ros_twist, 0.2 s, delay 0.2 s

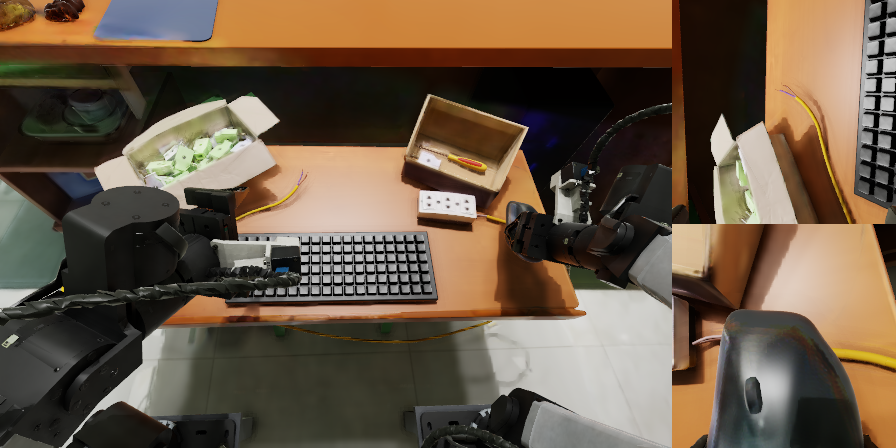R 292 -346 66, 53 -2 -85, -21 -97 -10, 66. L 260 106 177, 74 -34 -58, -63 -1 -78, 93. Camera 53 0 572, 47 -3 -88, -3 -100 2

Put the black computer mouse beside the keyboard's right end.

right_twist: {linear: {x: -0.033, y: 0.068, z: -0.015}, angular: {x: -0.02, y: -0.02, z: 0.07}}
right_gripper: {position: 0.025}
left_twist: {linear: {x: 0.000, y: 0.000, z: 0.000}, angular: {x: 0.00, y: 0.00, z: 0.00}}
left_gripper: {position: 0.093}
